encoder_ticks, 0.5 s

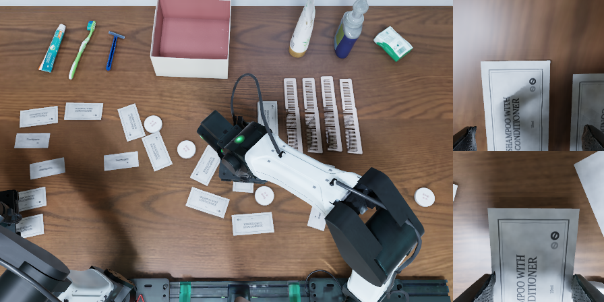R joints 46 109 74 -51 8 50, 271 -14 48, 14 -5 -99, -9 -99 4, 46. L joints 54 93 52 -40 -7 -47, 152 504 41, -2 20 -98, 98 22 2, 62. Camera 30 35 891, 32 -1 -95, 0 -100 1
2567,3288,2890,1469,2139,2612,46,2661,3109,2641,1592,1966,1511,62

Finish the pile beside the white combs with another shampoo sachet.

2439,3339,3036,1419,2114,2456,40,2662,3148,2604,1637,1970,1511,62
